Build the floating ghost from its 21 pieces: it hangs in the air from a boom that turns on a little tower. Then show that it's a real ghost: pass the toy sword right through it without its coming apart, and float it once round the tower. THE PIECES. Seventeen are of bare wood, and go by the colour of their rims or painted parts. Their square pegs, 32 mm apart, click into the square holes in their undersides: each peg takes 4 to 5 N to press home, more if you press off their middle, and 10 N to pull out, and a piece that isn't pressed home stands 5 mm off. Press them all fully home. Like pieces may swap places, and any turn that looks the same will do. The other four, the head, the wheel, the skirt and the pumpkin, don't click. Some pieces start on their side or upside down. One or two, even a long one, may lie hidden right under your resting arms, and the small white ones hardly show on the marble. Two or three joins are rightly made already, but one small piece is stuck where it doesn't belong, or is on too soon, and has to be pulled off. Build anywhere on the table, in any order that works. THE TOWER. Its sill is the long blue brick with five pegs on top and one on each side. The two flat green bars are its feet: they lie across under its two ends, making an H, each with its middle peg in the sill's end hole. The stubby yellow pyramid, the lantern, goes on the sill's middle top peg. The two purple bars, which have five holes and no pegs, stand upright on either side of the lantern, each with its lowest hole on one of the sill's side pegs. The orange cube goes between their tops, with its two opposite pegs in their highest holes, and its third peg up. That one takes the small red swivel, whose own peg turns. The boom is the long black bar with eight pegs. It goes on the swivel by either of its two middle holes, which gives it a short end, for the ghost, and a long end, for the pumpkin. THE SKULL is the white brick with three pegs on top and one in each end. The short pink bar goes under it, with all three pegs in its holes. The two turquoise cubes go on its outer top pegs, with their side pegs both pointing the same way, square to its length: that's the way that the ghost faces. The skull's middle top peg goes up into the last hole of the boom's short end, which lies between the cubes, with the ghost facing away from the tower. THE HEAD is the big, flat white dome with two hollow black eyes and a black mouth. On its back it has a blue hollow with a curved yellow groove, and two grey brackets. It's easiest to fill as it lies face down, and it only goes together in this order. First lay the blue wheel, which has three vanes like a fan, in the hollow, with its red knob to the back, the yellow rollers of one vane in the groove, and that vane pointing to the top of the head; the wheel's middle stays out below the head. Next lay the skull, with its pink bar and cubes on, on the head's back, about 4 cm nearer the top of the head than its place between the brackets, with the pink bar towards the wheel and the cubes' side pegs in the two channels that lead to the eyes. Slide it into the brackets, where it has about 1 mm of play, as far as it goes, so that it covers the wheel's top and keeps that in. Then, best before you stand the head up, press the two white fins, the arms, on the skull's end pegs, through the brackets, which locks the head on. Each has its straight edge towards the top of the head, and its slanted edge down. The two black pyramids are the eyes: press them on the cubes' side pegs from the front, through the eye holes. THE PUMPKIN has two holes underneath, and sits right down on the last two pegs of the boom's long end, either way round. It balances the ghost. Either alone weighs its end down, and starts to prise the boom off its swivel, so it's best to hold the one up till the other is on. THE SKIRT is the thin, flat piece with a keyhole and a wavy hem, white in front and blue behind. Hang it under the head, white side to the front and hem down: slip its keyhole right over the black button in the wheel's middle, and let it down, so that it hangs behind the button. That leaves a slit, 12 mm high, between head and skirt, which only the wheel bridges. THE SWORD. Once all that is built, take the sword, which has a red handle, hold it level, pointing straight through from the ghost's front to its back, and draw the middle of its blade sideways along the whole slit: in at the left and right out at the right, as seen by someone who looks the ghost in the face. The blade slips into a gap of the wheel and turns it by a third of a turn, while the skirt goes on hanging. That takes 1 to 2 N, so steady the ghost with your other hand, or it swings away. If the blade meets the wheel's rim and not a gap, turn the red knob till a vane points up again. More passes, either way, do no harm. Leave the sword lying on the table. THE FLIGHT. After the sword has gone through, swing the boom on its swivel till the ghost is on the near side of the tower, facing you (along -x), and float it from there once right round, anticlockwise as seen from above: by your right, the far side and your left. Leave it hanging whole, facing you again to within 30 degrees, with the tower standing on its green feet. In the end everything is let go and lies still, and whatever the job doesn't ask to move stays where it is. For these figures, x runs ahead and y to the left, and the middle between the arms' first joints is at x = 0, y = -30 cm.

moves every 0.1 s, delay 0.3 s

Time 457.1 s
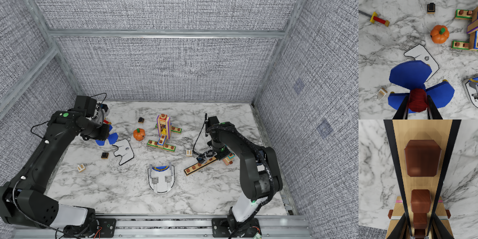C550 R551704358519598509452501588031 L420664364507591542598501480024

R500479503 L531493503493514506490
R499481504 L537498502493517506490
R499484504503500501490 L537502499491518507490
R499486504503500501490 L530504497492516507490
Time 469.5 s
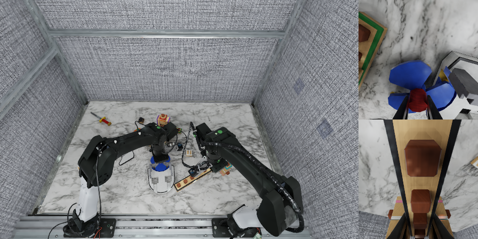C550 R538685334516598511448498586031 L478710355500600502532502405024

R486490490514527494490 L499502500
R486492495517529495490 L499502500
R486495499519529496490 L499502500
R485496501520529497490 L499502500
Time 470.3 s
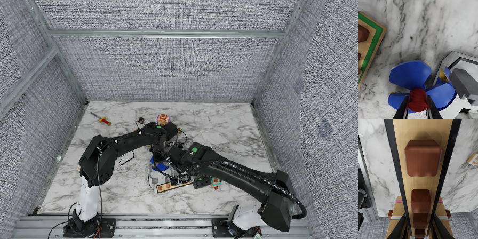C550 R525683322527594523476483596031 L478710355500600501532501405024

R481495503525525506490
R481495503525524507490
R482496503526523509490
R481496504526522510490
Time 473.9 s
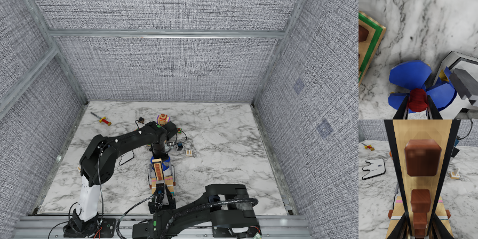C550 R482693316489530595599498512031 L478710355501600500532499405024

R497492505510501502490
R498492505510501501490
R499491505510501501490
R499491505510502501490
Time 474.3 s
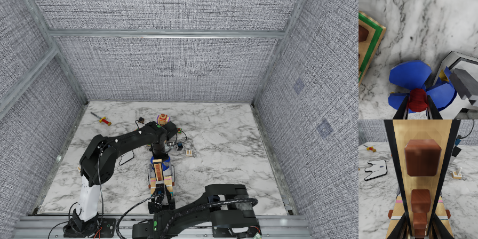C550 R482693316488530595599500513031 L478710355501600500532499405024

R499491505510502501490
R499491505510502501490
R498490505510501501490
R498490505510501501490
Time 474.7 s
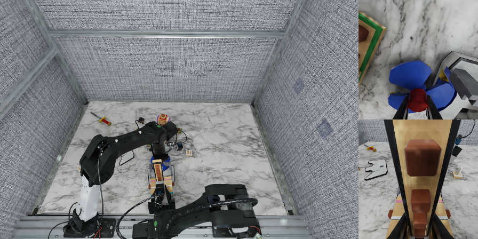C550 R482694316488530595599500513031 L478710355501600500532499405024

R498490505510501501490
R498490505510502501490
R499490505510502501490
R498490505510502501490
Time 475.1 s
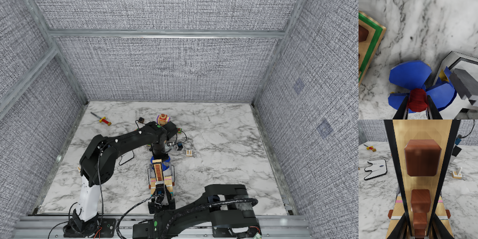C550 R482694316488530595599499513031 L478710355501600500532499405024

R497490505510501502490
R497490505510501502490
R497490505510501502490
R498490505510502501490
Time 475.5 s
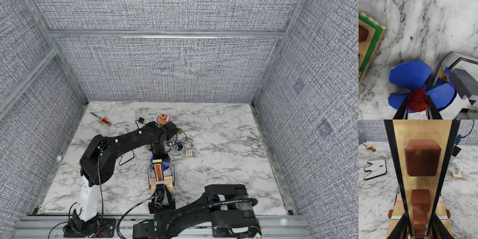C550 R482694316488530595599499513031 L478710355501600500532499405024

R499490505510502501490
R499490505510502501490
R498490505510501501490
R497490505510501501490
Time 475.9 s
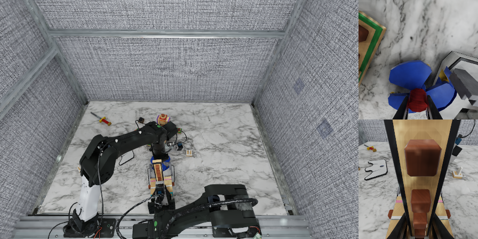C550 R482694316488530595599499513031 L478710355501600500532499405024

R497490505510501502490
R498490505510502502490
R499490505510502501490
R499490505510502501490
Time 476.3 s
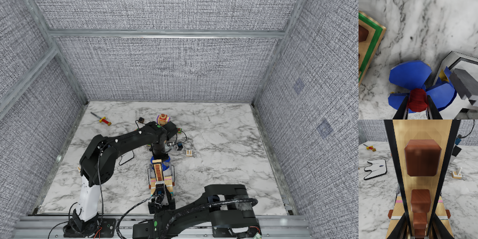C550 R482694316488530595599499513031 L478710355501600500532499405024

R498490505510501501490
R497490505510501501490
R497490505510501502490
R498490505510502502490
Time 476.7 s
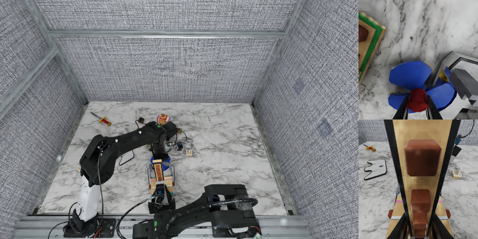C550 R482694316488529595599499513031 L478710355501600500532499405024

R499490505510502501490
R499490505510502501490
R498490505510501501490
R497490505510501502490
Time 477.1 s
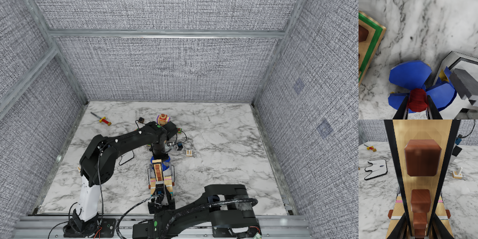C550 R482694316488529595599499513031 L478710355501600500532499405024

R498490505510501503490
R500490505510502504490
R502490506509502505490
R501489506509502506490
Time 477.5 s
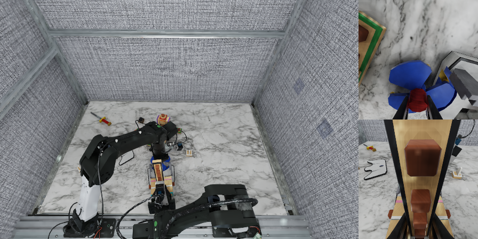C550 R482694316488529595599499513031 L478710355501600500532499405024

R501488506509502506490
R499485505509502506490
R498484505509502505490
R499484505509501505490
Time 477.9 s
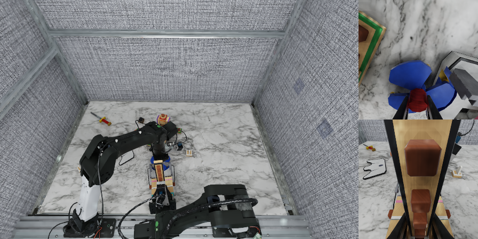C550 R483695316488529595599500513031 L478710355501600500532499405024

R499484505509501505490
R499484505509502505490
R498484505509502504490
R498484505509502504490
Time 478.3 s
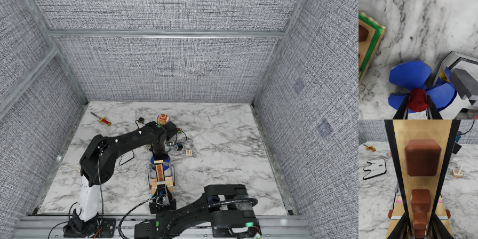C550 R483695316487529595599500513031 L478710355501600500532499405024

R497484505509502504490
R497484505509502505490
R497484505509502505490
R498484505509502504490
R498484505509502504490
R498484505509502504490
R498484505509502504490
R498484505509502504490
R498484505509502504490
R498484505509502504490
R498484505509502504490
R498485504509502504490
R498487503507502504490
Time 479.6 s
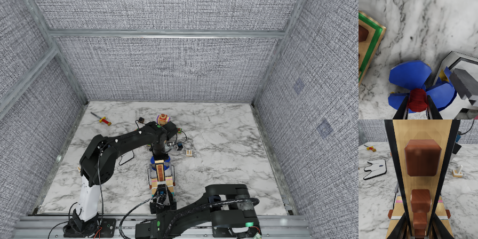C550 R483695316487529595599501513031 L478710355501600500532499405024

R497490502505501503490
R497492501504501503490
R497494501504501502490
R497494501504501502490
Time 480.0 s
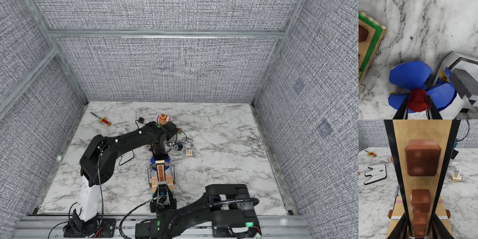C550 R483693317487525596599502512031 L478710355501600500532499405024

R497494501503500502490
R497495501503500501490
R498495501503500501490
R499495501503501500490
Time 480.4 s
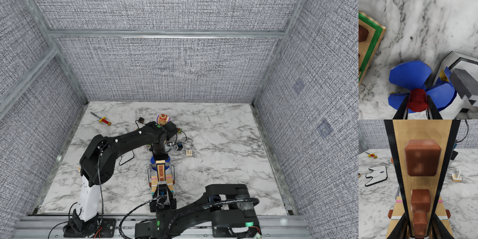C550 R483693317487524596599503512031 L478710355501600500532499405024

R500496501503501500490
R499496501503501500490
R499496501503500501490
R498499501503500499490
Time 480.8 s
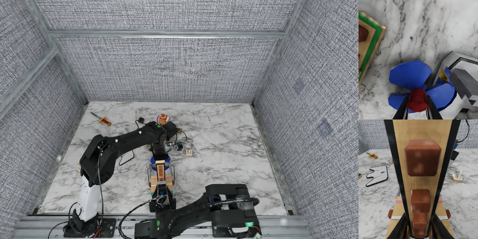C550 R482693317487524596599504512031 L478710355501600500532499405024

R498502501504500497490
R498503501504501496490
R497504501504501496490
R496505501505501496490
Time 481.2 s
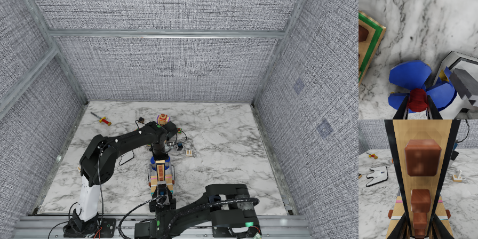C550 R482692317487524596599504512031 L478710355501600500532499405024

R498503501503500497490
R500502501502500498490
hold
hold
